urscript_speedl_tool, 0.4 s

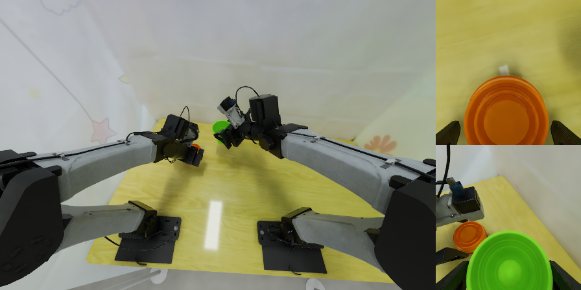R 10 414 359, -68 51 53, 62 0 79, 80. L -126 528 323, 19 89 42, 92 0 -40, 92. Camera 575, -2 82 57, 100 3 0

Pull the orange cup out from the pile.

speedl(in_tool([0.000, 0.000, 0.000, 0.00, 0.00, 0.00]), a=5) # right
rq_move(46) # right
speedl(in_tool([0.001, 0.000, -0.002, -0.01, 0.00, 0.00]), a=5) # left
rq_move(0) # left
